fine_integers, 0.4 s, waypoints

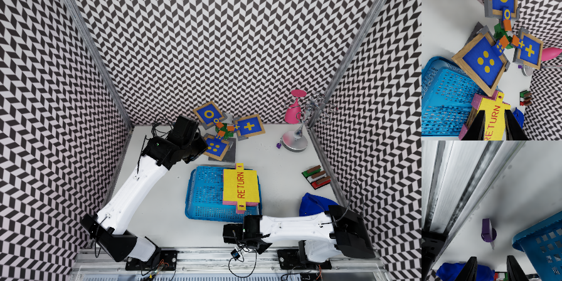R 74 -125 64, 22 -28 -93, 82 57 2, 34. L 330 95 321, 58 -37 -73, 29 -74 61, 24. Camera -107 58 905, 63 1 -78, -1 -100 -1
7399,-12523,6363,13032,24822,-2159,3402,33018,9466,32121,24195,6372,6757,2395

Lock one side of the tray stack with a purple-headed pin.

6904,-13160,1777,11786,25428,-2224,3404,33018,9459,32129,24193,6364,6761,2371
